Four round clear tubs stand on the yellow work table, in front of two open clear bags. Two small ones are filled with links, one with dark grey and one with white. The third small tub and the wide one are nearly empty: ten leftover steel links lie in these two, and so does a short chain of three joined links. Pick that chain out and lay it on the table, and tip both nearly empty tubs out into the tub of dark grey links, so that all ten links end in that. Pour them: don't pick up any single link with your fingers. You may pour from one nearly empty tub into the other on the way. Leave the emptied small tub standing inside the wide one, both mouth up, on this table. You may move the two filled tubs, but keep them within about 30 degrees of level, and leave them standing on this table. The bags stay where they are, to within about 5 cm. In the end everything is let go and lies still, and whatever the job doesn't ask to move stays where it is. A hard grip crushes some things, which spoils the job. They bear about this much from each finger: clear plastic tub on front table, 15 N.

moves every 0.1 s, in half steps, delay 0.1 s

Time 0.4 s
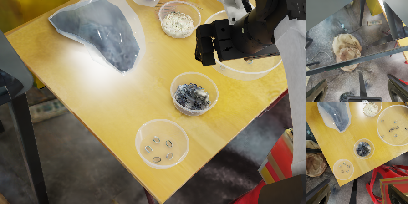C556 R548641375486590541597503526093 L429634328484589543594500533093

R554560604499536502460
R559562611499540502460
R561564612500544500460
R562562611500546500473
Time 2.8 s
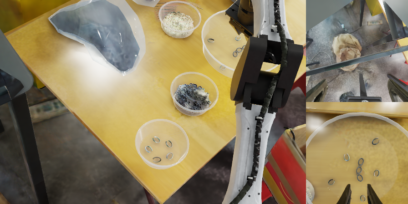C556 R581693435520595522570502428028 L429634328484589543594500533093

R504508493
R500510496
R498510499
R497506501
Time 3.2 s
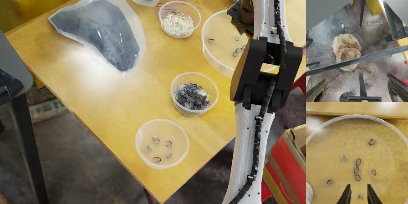C556 R582694434521596520569500427028 L429634328484589543594500533093

hold
R498492503
R498492503
R498494503
R498494503
R499482502504500500473
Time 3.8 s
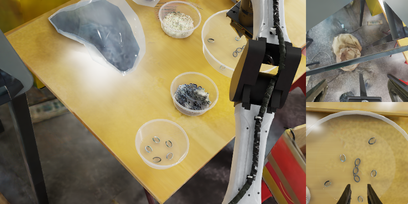C556 R582695434520596519569499427019 L429634328484589543594500533093

R500468500504500500473
R499444502508500498489
R499422502513498498500
R498416499511498497500
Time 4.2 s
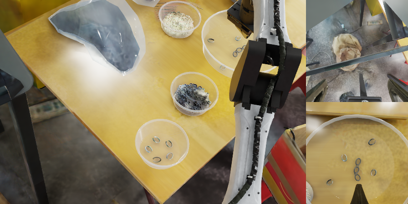C556 R582689435521595523569503427000 L429634328484589543594500533093

R500416491508500498500
R498400483513498498500
R499426481508498498500
R498444483
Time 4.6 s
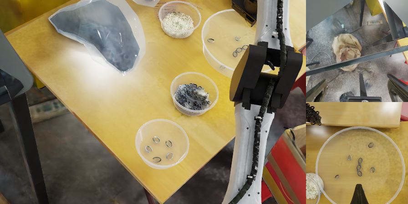C556 R582681434522594526569505428000 L429634328484589543594500533093

R499456490
R499464493
R500464496505498498500
R499462497505498498500
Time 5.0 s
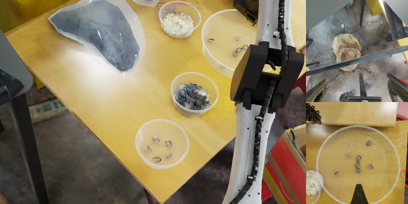C556 R582680433521594526569504427000 L429634328484589543594500533093

R499464497505498498500
R500472500505498498500
R500484500
hold
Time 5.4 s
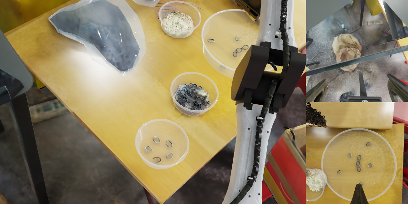C556 R582674433522593529569507428000 L429634328484589543594500533093

R500510500
R500510500
R500510500
R500510500
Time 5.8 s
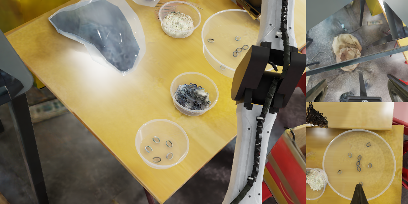C556 R582674433522593529569506428000 L429634328484589543594500533093

R500510500
R500508500
R502508501
R502508501
R500508500
R500508500
R499520502497500501527
R501532503497500501527
R500558504493500501519
R501582507489502503500
R500588512489502503500
